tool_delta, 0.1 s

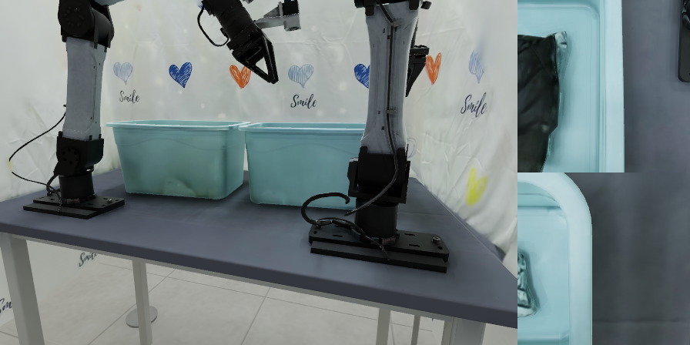R 298 -37 678, 7 97 24, 97 -1 -25, 50. L 24 -63 625, 54 83 -9, -23 4 -97, 49. Camera 214, 0 21 98, 100 0 0

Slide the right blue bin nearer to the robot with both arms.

R494489493505498500499 L489499509500492503501
